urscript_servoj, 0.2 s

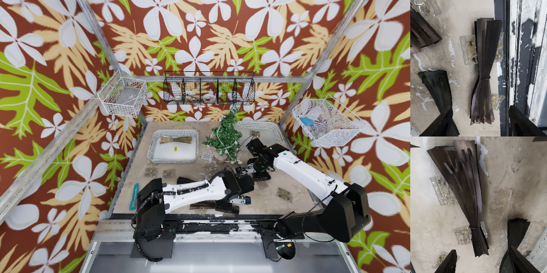R joints 25 85 65 -65 4 -72, 248 -200 119, 10 -2 -100, 99 12 9, 62. L joints -72 104 85 -70 -1 26, 108 -18 117, 3 -1 -100, -99 16 -3, 63. Camera -47 67 800, 63 0 -78, 0 -100 0
servoj([0.4320, 1.4837, 1.1427, -1.1429, 0.0656, -1.2556]) # right
rq_move(80) # right
servoj([-1.2526, 1.8097, 1.4828, -1.2159, -0.0248, 0.4459]) # left
rq_move(79) # left

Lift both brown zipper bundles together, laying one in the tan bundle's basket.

servoj([0.4504, 1.5313, 1.1927, -1.2289, 0.0116, -1.3433]) # right
rq_move(81) # right
servoj([-1.2554, 1.8223, 1.5066, -1.2591, -0.0088, 0.4585]) # left
rq_move(82) # left
